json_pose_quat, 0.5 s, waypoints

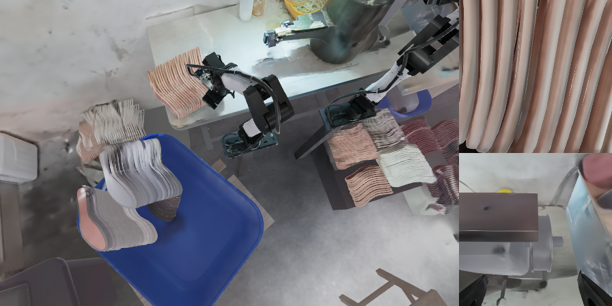R 274 -500 475, 83 0 -55, -1 -100 -1, 92. L 227 300 200, 23 13 -97, 60 -80 3, 92. Camera -261 396 1181, 23 -8 -97, -28 -96 1
{"right": {"position": [0.274, -0.500, 0.475], "rotation": [0.004, -0.881, 0.006, -0.473], "gripper": 0.092}, "left": {"position": [0.227, 0.300, 0.200], "rotation": [0.027, -0.940, -0.316, -0.129], "gripper": 0.092}}

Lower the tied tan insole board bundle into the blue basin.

{"left": {"position": [0.262, 0.363, 0.208], "rotation": [0.025, -0.971, -0.184, -0.149]}}
